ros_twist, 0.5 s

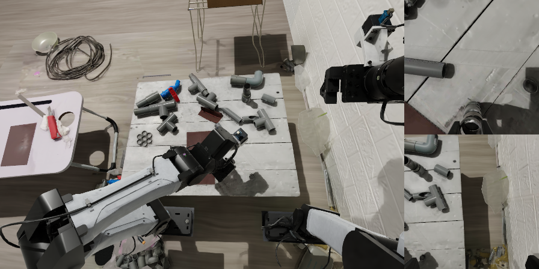R 273 -254 306, 45 1 -89, 0 -100 -1, 95. L 187 1 70, 33 -37 -87, -75 -66 -1, 20. Camera 0 0 700, 39 12 -91, 5 -99 -11

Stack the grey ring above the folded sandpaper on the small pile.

right_twist: {linear: {x: 0.000, y: 0.000, z: 0.000}, angular: {x: 0.00, y: 0.00, z: 0.00}}
right_gripper: {position: 0.095}
left_twist: {linear: {x: 0.001, y: 0.001, z: -0.001}, angular: {x: 0.00, y: 0.00, z: 0.00}}
left_gripper: {position: 0.017}
